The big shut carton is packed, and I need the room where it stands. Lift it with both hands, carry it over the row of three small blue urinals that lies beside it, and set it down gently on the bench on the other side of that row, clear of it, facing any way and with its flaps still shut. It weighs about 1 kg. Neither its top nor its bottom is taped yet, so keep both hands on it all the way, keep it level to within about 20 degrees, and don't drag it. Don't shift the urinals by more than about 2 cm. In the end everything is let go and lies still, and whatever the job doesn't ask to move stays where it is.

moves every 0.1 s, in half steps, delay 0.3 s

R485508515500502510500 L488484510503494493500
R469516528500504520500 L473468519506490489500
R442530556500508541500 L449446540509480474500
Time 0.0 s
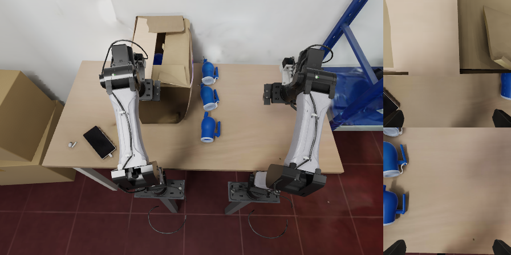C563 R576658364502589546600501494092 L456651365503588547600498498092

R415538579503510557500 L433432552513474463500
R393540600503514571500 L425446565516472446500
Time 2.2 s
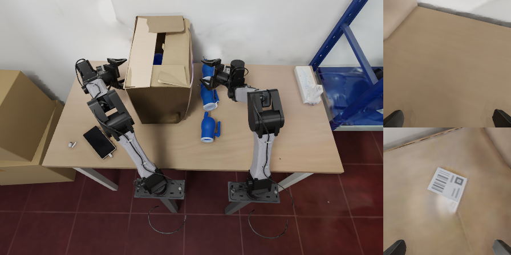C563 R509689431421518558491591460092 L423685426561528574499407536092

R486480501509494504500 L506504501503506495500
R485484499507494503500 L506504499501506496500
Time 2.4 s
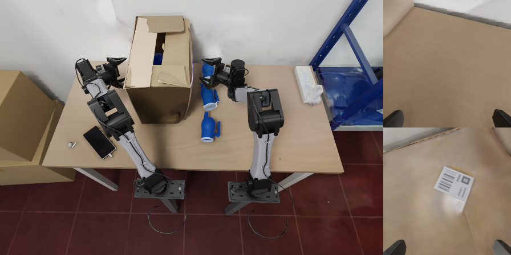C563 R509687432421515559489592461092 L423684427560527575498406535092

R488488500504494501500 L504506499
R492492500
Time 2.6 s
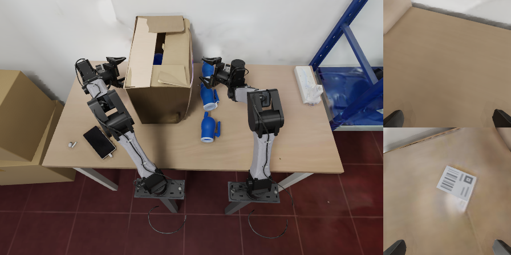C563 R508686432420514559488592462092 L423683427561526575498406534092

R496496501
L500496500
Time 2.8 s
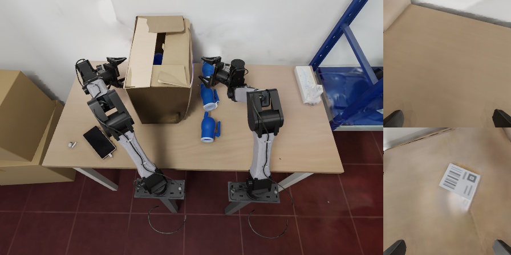C563 R507685432420512558488592464092 L423684427562525574497406534092

L498496502
L498496502
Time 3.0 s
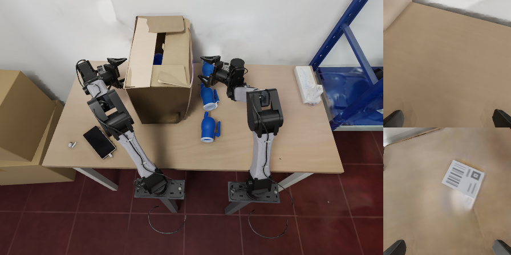C563 R507684432419511557488593465092 L423685427563524574496406534092

L498496502
L498496500
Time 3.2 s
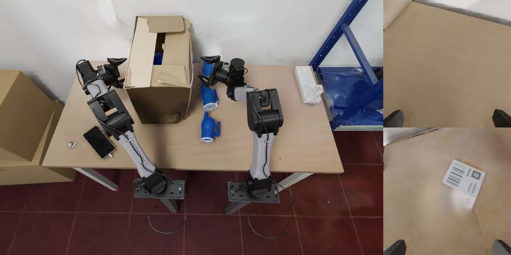C563 R507684432419511557488593465092 L424684427563524574496406534092

hold
hold
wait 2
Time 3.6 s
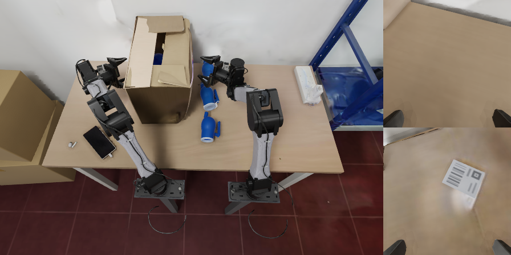C563 R507684432419511557488593465092 L423684427563524574496406534092

hold
hold
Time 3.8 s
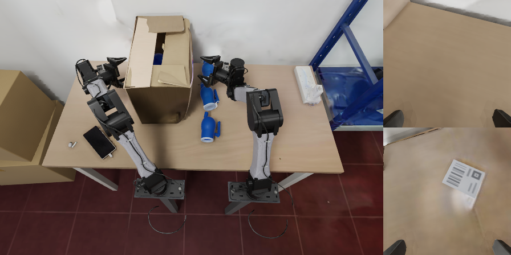C563 R507684432419511557488593465092 L423684427563524574496406534092

hold
R477504498 L522494500
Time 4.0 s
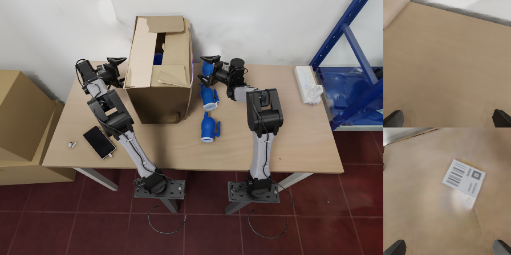C563 R507684432419511557488593465092 L423684427563524574496406534092

R455506498 L547490499
R445508498 L559486499
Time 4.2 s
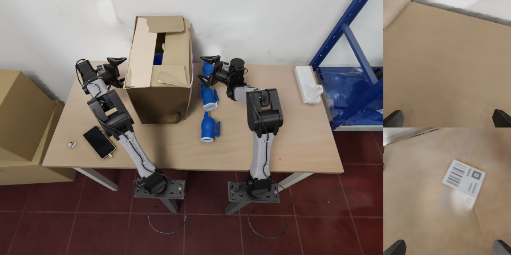C563 R507684432419511557488593465092 L423684427563524573496406534092

R447508502 L563472498
R459506498498504500500 L557450497509500504500
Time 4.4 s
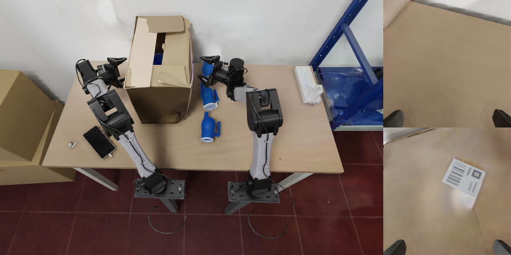C563 R505684431418511556488593465092 L424685427564525573496406535092

R464502495500500502500 L552440494511504504500
R444494476501490504500 L575438490511516496500
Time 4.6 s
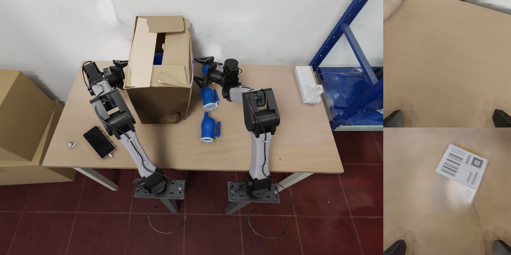C563 R498685430416511553490593464092 L430689427566526571495408539092

R423486460503480504500 L599434485512528490500
R406476443507470507500 L620426479513538485500
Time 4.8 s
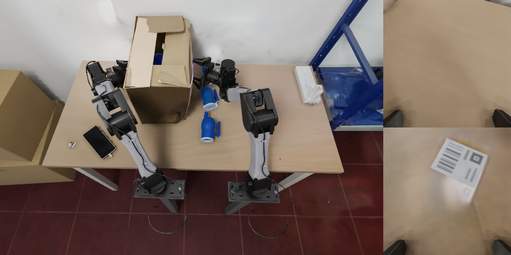C563 R496685430416511554490593465092 L432688427565527572496408538092

R389464430512462508500 L641416473515548481500
R384444425518460509500 L647404470519552480500
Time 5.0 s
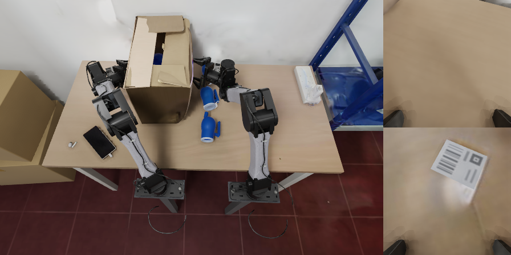C563 R496685430417511554490593465092 L432688427564527572496408538092

R381426419525458512500 L652390467523556481500
R383402419529458513500 L654372464525556481500
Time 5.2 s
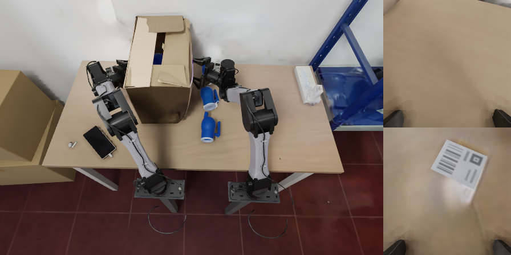C563 R496685430417511554490593465092 L432688427563527572497407537092

R384380416531458514500 L655352460527558481500
R387352408531458512500 L655320450524558479500
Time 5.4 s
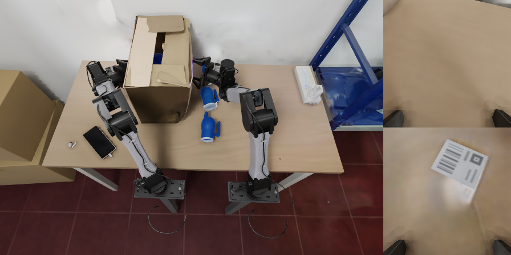C563 R496685430417511555490593465092 L432688427563527573498407537092

R389326399529458513500 L655292440523558479500
R398294383529458513500 L658258423522560477500
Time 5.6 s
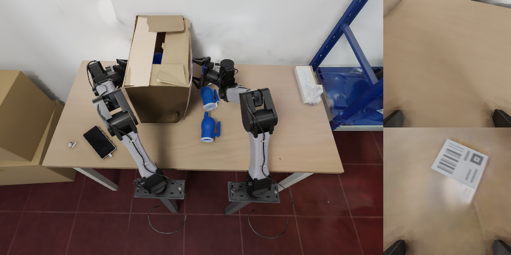C563 R496685430417511555490593465092 L432688428562527573499406535092

R405268365529456513500 L662232408524560477500
R416262359529456511500 L669226396524560477500
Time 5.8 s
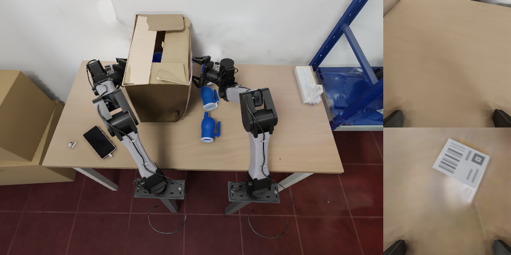C563 R496683431417511555489593466092 L432685428562527574500406535092

R426270357526456509500 L676232387524560475500
R435300362524458508500 L682262386522562475500
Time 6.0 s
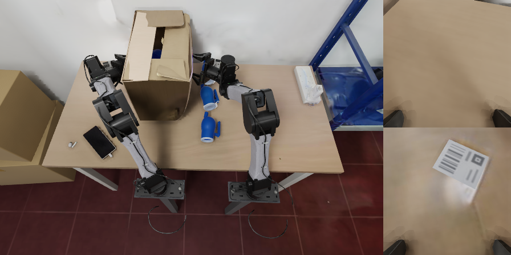C563 R496676430418511556489593466092 L433678427562528574501406535092

R442328369522458506500 L688290389517564474500
R435368382520458506500 L681328402517566474500
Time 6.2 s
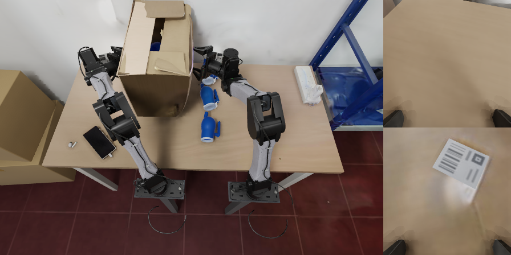C563 R497664427418509556488594468092 L433665425561527575501406533092

R429394394520456506500 L674356412517564474500
R424410399520456508500 L669370417517564474500
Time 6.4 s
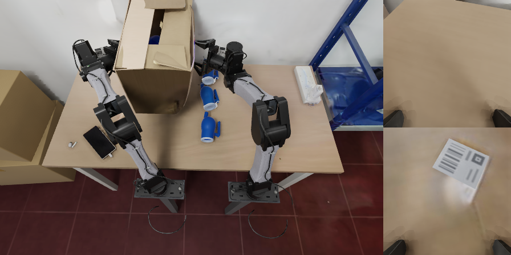C563 R498654424418508557488594469092 L435655422560526575502405532092

R422412401522456508500 L667372417520564476500
R420412399524456508500 L666370419520564476500
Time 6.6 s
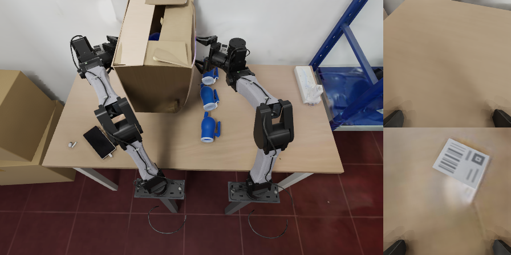C563 R500650423418509557488594469092 L436651421561526575501405532092

R420410399524456510500 L666368419522564475500
R420408399524456510500 L666366419522564475500
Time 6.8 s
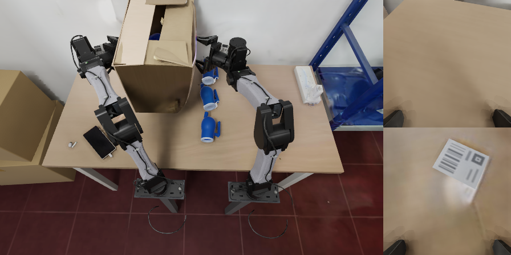C563 R500650423419509557488594468092 L436652421561527575501406533092

R418406400526454509500 L664366422522564475500
R418406400526454509500 L664366422522564475500
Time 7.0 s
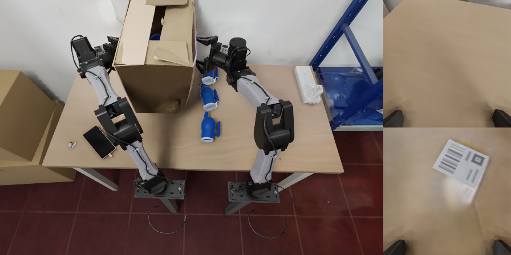C563 R500650423419510557488594467092 L436652420561527574501406534092

R418406400526454509500 L664364422524562475500
R418404400526454509500 L664364422524562475500
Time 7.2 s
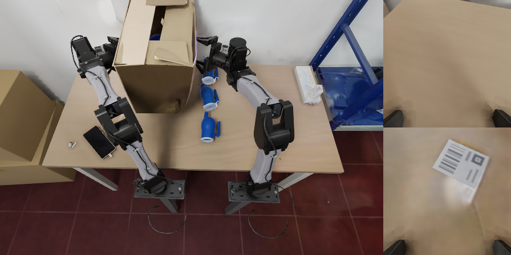C563 R500650423419510557488594467092 L436652420561527574501406534092

R418404400526454509500 L665364424524562475500
R434406401528456509500 L681366423524566475500
